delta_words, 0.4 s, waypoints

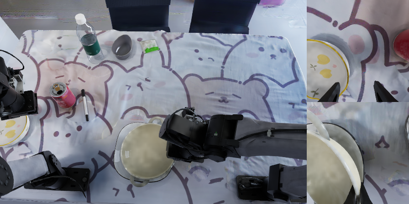R 50 645 169, -30 94 14, 94 32 -11, 5. L -430 636 301, -16 98 15, 96 12 26, 56. Camera 720, -2 89 46, 100 2 0

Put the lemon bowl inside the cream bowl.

R left 18 up 21 away 3 tipaway 2 cw 1 tipleft 7 close 5 L left 10 down 7 near 16 tipnear 5 tipleft 3 open 1
